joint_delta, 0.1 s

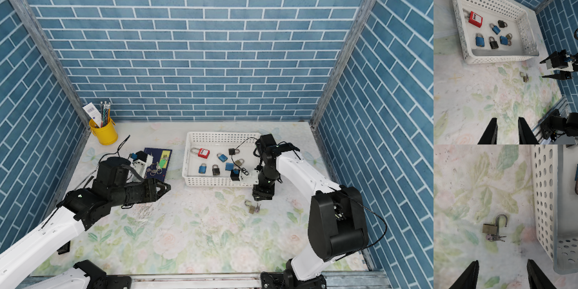R joints 13 91 68 -60 -8 -66, 288 -213 108, 6 16 -98, 98 -19 3, 58. L joints -29 59 46 -27 20 -36, 243 99 213, 47 -66 -59, -25 -74 63, 24. Camera -130 -51 868, 64 -2 -77, -1 -100 1

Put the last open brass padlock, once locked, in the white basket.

R473413371581428545501 L502488484504502491501
